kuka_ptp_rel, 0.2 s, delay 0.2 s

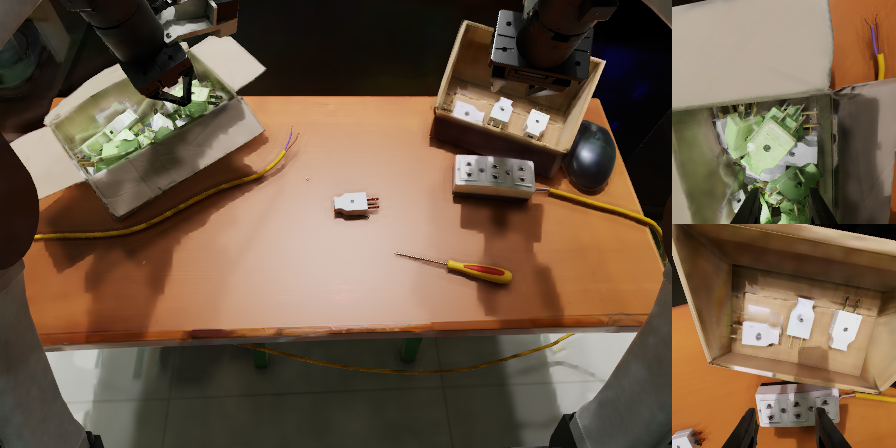R joints 0 113 100 -62 2 15, 438 -238 131, 26 -4 -97, -26 -97 -3, 39. L joints -4 123 113 -70 7 53, 455 177 120, 17 -13 -98, -84 -54 -8, 32. Camera 28 3 564, 46 -3 -89, -4 -100 1

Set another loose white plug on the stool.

R: GRIP(38.9)
L: PTP_REL {A1 0.14, A2 -1.84, A3 -2.77, A4 2.06, A5 -1.32, A6 -11.49}
L: GRIP(30.5)
